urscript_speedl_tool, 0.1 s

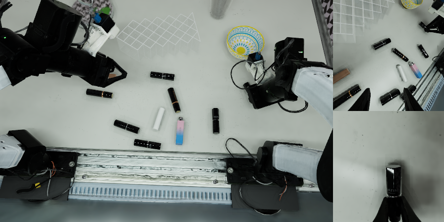R 269 683 323, -9 97 25, 94 0 33, 19. L -120 539 327, 62 75 25, 70 -37 -61, 48. Camera 699, 1 92 38, 100 -1 0

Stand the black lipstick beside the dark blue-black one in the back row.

speedl(in_tool([0.021, -0.021, -0.062, 0.08, 0.06, -0.04]), a=5) # right
rq_move(236) # right
speedl(in_tool([0.030, 0.046, 0.061, -0.20, -0.12, -0.23]), a=5) # left
rq_move(120) # left
